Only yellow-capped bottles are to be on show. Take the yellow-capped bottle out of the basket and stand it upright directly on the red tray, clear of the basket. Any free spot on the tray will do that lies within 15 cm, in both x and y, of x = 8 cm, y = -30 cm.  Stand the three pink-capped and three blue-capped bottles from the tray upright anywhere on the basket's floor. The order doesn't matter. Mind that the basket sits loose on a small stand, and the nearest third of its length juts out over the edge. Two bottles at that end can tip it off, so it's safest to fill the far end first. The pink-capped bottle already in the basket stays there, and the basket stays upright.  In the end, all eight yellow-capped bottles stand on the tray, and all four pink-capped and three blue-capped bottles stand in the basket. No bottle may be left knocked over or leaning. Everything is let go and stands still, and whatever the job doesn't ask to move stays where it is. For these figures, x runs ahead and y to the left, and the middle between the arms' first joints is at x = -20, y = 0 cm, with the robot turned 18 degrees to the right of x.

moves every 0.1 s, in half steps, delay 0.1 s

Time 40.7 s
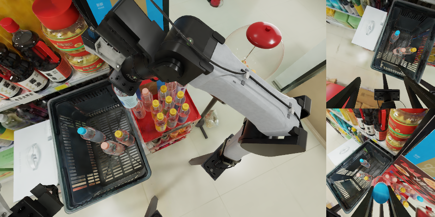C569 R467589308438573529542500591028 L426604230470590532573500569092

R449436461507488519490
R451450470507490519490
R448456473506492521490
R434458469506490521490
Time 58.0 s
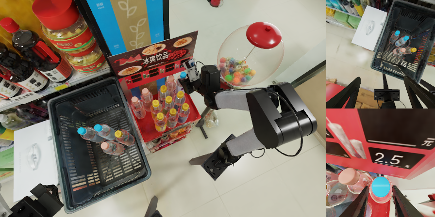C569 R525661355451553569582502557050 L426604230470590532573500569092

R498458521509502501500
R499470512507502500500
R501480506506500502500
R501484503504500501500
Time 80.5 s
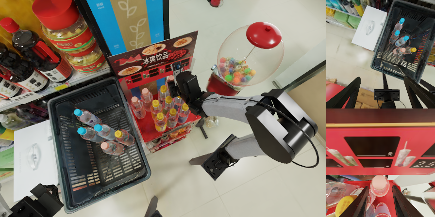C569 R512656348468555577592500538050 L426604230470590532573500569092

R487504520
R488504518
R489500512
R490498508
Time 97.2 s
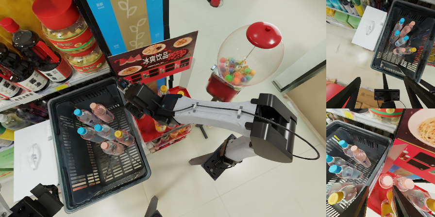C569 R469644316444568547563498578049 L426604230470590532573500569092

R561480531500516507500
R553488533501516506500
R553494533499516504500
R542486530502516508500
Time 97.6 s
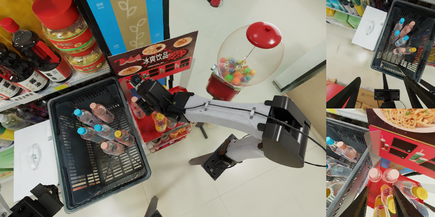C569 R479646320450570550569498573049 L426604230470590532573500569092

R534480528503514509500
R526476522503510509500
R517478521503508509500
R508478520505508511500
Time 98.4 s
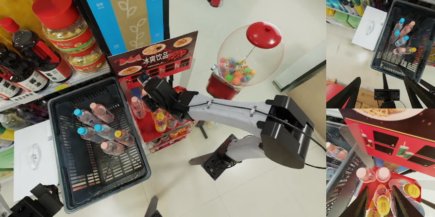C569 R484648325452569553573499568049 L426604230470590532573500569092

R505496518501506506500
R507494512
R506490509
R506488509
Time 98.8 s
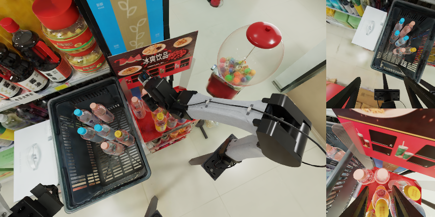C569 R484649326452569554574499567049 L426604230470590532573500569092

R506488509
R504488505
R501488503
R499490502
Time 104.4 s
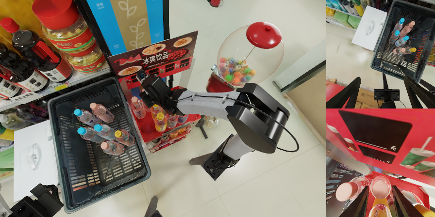C569 R480657333452568555575500566049 L426604230470590532573500569092

R497498501502500501462
R500500500500500500482
R500500500500500500485
R500500500500500500485
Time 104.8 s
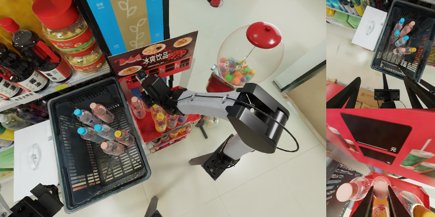C569 R480657333452568555575500566028 L426604230470590532573500569092

R500500500500500500485
R493466507506502509490
R486434514512502515490
R492416512512504515490
R498396513512504515490
R507364512512506515490
R509334516514506519490
R498346518518506524490
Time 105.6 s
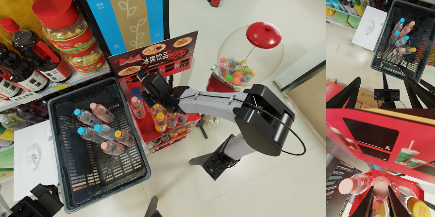C569 R482653332455572553576499565028 L426604230470590532573500569092

R492328516519504525490
R496318509516504520490
R498344506515504517490
R496320509518504524490
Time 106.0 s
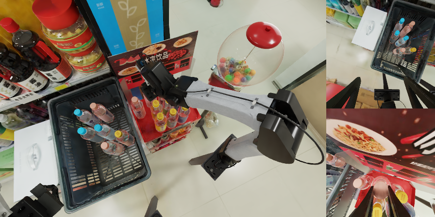C569 R483638333455571554576499565028 L426604230470590532573500569092

R497354508516504520490
R502336504516504520490
R503320499514504519490
R503342499514504519490
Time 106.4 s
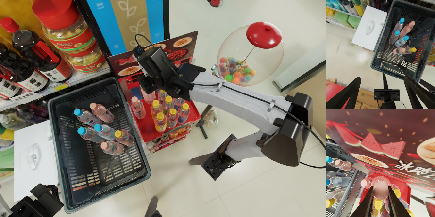C569 R483624333455571554576499565028 L426604230470590532573500569092

R498332499516502520490
R495332475513498516490
R485320457512494515490
R478360471514496519490
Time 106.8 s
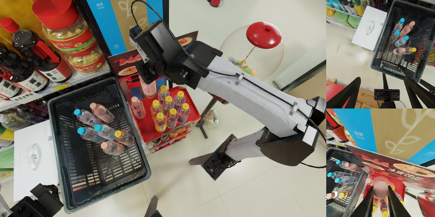C569 R483605331454570554576499565028 L426604230470590532573500569092

R468396462512492518490
R465426451508490510490
R458430436504486508490
R465428451507490512490
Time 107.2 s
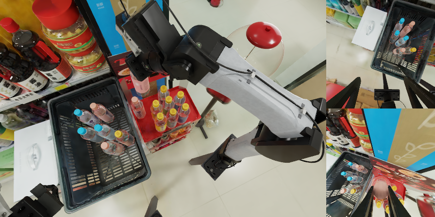C569 R478593325448568552570499571028 L426604230470590532573500569092

R465426451509490516490
R463434444507490514490
R454440431506486513490
R464448445506490513490
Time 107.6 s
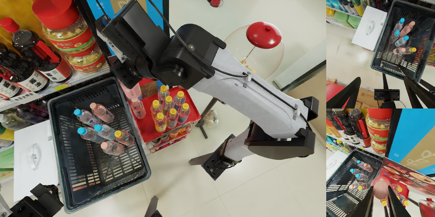C569 R470588316443568547563499578028 L426604230470590532573500569092

R465452448506490513490
R463454444506490513490
R453454433506488513490
R464456445504490512490
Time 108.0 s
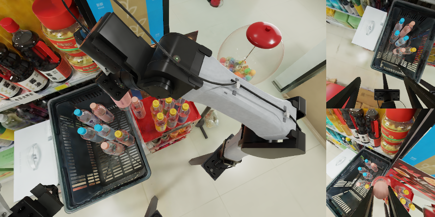C569 R462588307439567541555500583028 L426604230470590532573500569092

R465458448503492514490
R463460447504492515490
R454460436503490517490
R462458446503492517490
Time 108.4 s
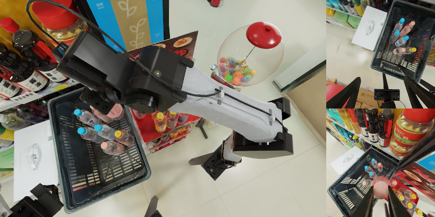C569 R454589297436568535548499588028 L426604230470590532573500569092

R459458449503494517490
R458458448502494518490
R452460439504492519490
R462460449502494518490
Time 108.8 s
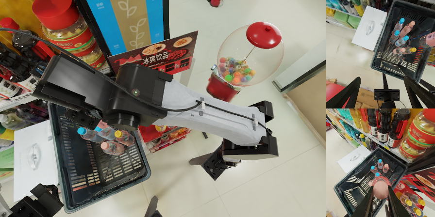C569 R446591288433568530541500591028 L426604230470590532573500569092

R461462450503494517490
R457462452502496518490
R448466444502494518490
R462464453501496517490
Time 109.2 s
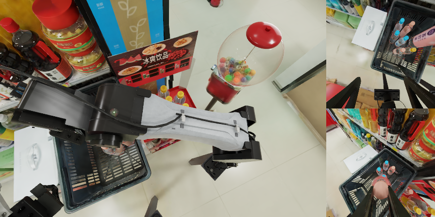C569 R437594280431567526535500594028 L426604230470590532573500569092

R459474461502498516490
R453480469501500517490
R444486468501500517490
R462480475502502516490
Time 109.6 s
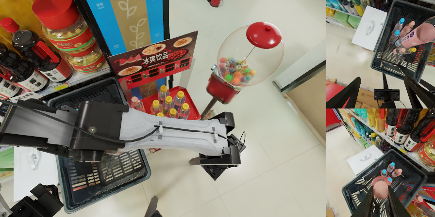C569 R428599274429567522530500595028 L426604230470590532573500569092

R471492478501504513490
R474498485502504516490
R473506490502506516490
R489536491502506508490
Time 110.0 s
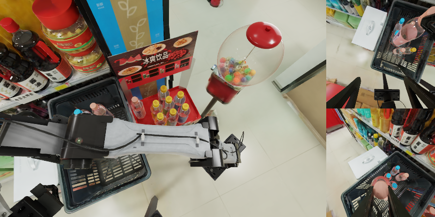C569 R421606271427565521529501596028 L426604230470590532573500569092

R498546492502506508490
R504540491501506510490
R516486491501506513490
R518460488501506520490
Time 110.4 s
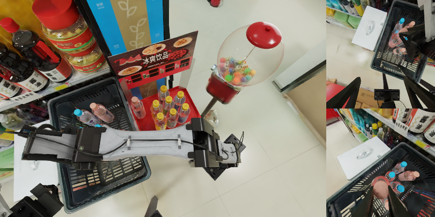C569 R418628270432570521529499596028 L426604230470590532573500569092

R512458486502504526490
R517480482502504523490
R520476484502504516490
R522480478502502516490
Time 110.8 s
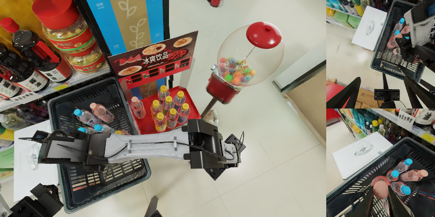C569 R418637268430569521528500596028 L426604230470590532573500569092

R518476469501500520490
R520482463501500520490
R520468466501500517490
R515468469501500517490
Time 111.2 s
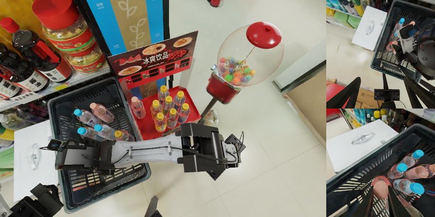C569 R421649264431569519526499597028 L426604230470590532573500569092

R510470473499502519490
R512484472499502519490
R512480474500502514490
R512486482501502510490
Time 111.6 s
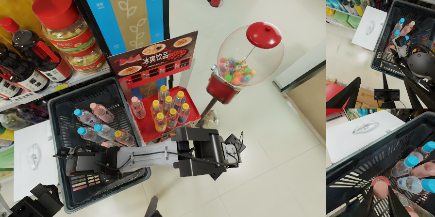C569 R423657260429569517523500597028 L426604230470590532573500569092

R507488490501504510490
R503494495501504510490
R503500495500504507490
R503502495501504506490
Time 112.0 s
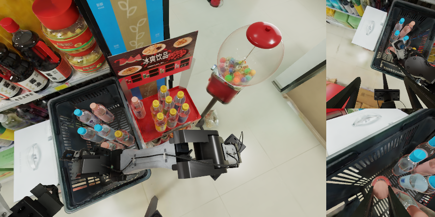C569 R425661259429569516522500597028 L426604230470590532573500569092

R504504493501504503490
R506504494
R509510494500504500490
R511516495501504498490
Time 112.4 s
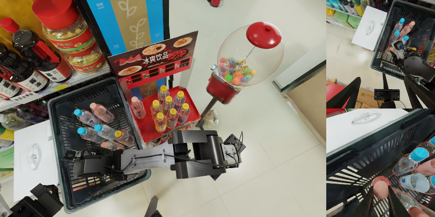C569 R425662259429568516522500597028 L426604230470590532573500569092

R512520493501504496490
R514526493501502496490
R514528493502502494490
R516528494502502494490
R516528494502502494490
R516528494502502494490
R516528494502502494490
R516528494502502494490
R515528496502502494490
R514526497500502493490
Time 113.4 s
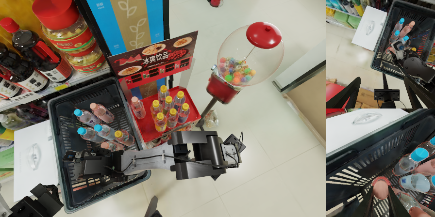C569 R425662258428567517523500597028 L426604230470590532573500569092

R514526500500502493490
R514524500497502493490
R514526500497502493490
R511516498498502496522
R508506496497500498522
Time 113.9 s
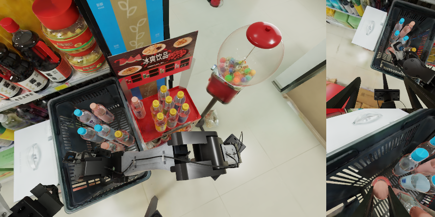C569 R425662258428567517523499597031 L426604230470590532573500569092

R504490493497498501515
R497470491497498505500
R509454487497496505500
R518436483497496505500
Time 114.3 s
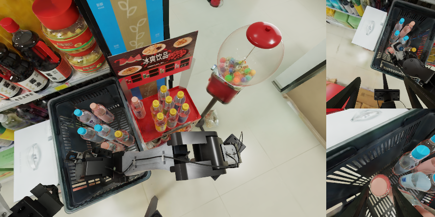C569 R425663258429568517523499597049 L426604230470590532573500569092

R542410492498494503500
R554380502496492507500
R557382523496492509500
R554402541497490508500
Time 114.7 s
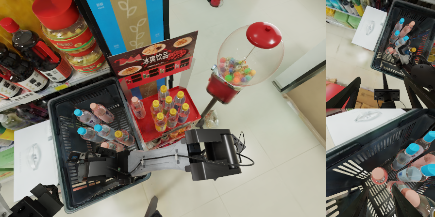C569 R432656257430570516521499598049 L426604230470590532573500569092

R557434555499490502500
R560456566501490498500
R558460565500488500500
R556458564500486500500
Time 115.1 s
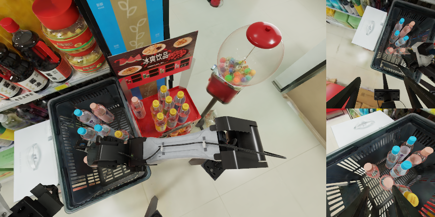C569 R441648267430570514520500598049 L426604230470590532573500569092

R538460540501486503500
R538462537501486503500
R545466544499486502500
R556466561500486500500
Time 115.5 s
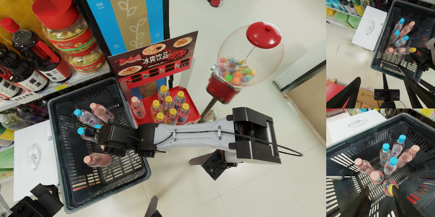C569 R448646276431571512517500599049 L426604230470590532573500569092

R540464545501488503500
R538462537501486506500
R544466541501486503500
R556466556499486502500
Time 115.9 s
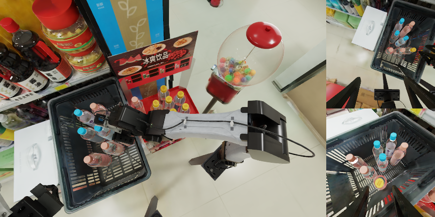C569 R455644285432572511515500599049 L426604230470590532573500569092

R541466539499488504500
R539466535501488506500
R546472540501488503500
R555472555501490503500
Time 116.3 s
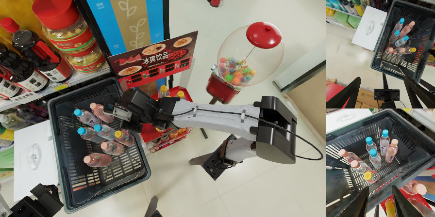C569 R462643295433573509514500599049 L426604230470590532573500569092

R541470539501492506500
R537474534501492506500
R543478540501494506500
R551482558501498503500
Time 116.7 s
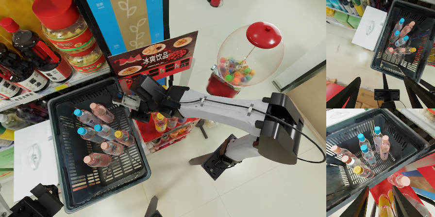C569 R468643304433574510514500599049 L426604230470590532573500569092

R538480540501496506500
R524484533503496507500
R517492528501498506500
R517498535501500506500
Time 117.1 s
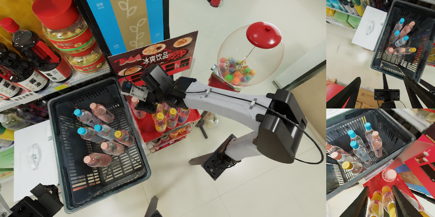C569 R474643313434574512517500598049 L426604230470590532573500569092

R517504533499502504500
R512510525
R509508516
R503506509
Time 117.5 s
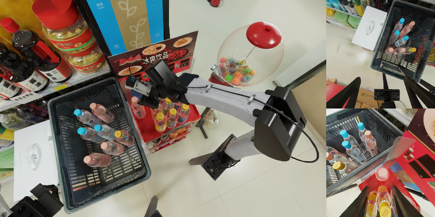C569 R476645319434574514521500598049 L426604230470590532573500569092

R498504506
R495506504499496504500
R495508504
R497510505
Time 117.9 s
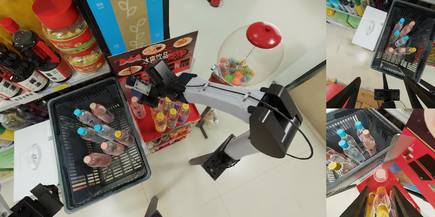C569 R475646320434573514520499598049 L426604230470590532573500569092

R498508503
hold
hold
R503496499
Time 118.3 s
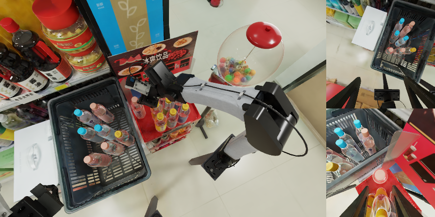C569 R475648321434574514520500598049 L426604230470590532573500569092

R503496499
R501496498
R502496497
R501496498
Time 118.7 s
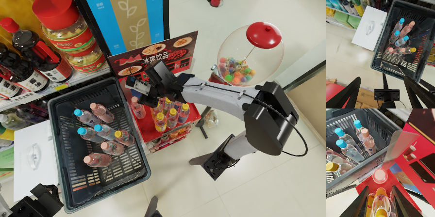C569 R475648321433573514520500598049 L426604230470590532573500569092

R501496498
R501494498
R501494498
R501494498
R501494498
R501494498
R501494498
R501496498
R501496498
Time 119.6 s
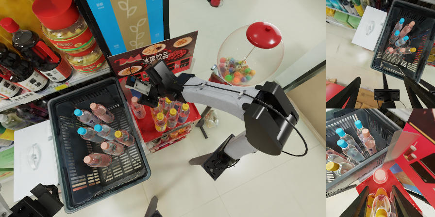C569 R475648321433573513519501598049 L426604230470590532573500569092

R500496500
R502496501
R502496501
R502496501
R500496500
R500496500
R500496500
R500496500
R500496500
R492508502
R484520502
R477534502
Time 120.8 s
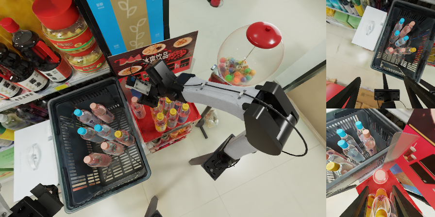C569 R474648321432572513519500598049 L426604230470590532573500569092

R478548500496502495500
R482548498496502495500
R482538495496502495500
R484530494498504496500
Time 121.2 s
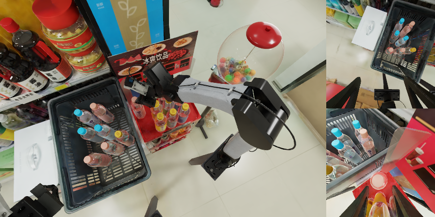C569 R471652323431571513519500598049 L426604230470590532573500569092

R488524497
R489522498
R489526498498504496500
R488530497498502496500
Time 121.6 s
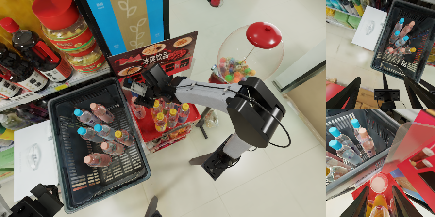C569 R470654323431571514519500598049 L426604230470590532573500569092

R488530497497502493500
R491524496499502494500
R491514496
R491508499
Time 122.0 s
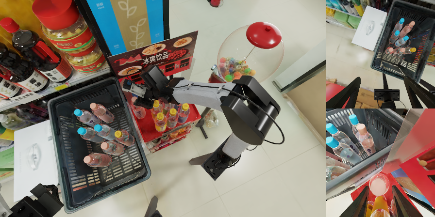C569 R469657323432572513519500598049 L426604230470590532573500569092

R491508499
R491506499
R491508499
R491508499
R491506499
R491506499
R491508499
R491508499
R491508499
R491508499
R491508499
R493504500
R496498502
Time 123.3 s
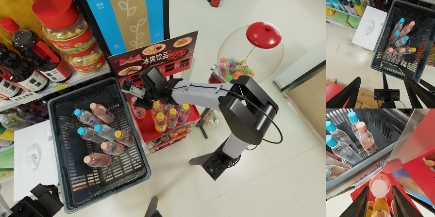C569 R469659322433573513519500598049 L426604230470590532573500569092

R495494504
R495494504
R495494504
R495494504
R495494504
R495494504
R496492502
R496492502
R496494502
R496494502
R496494502499500502463
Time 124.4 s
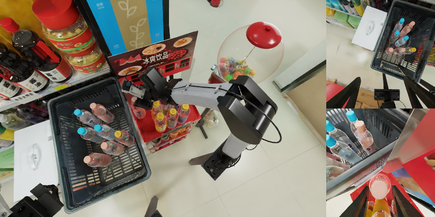C569 R469659322433573513520500598049 L426604230470590532573500569092

R497494501499500502463
R497496501499500502482
R497496501500500500485
R497496501500500500485
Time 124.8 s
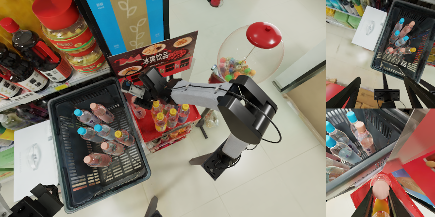C569 R468659322433573513520500598028 L426604230470590532573500569092

R497496501500500500485
R489462505503498509490
R480430508508498517490
R486412510508498517490
R494394513508500517490
R503366517509502518490
R510338521512504522490
R499346523517502525490
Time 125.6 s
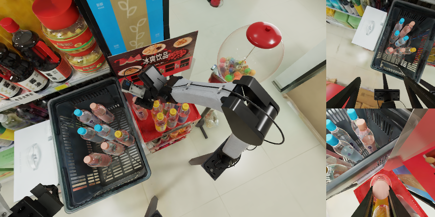C569 R470656321437577511520503598028 L426604230470590532573500569092

R498324525517502528490
R496356517513500523490
R505338511513500520490
R504314505513500520490
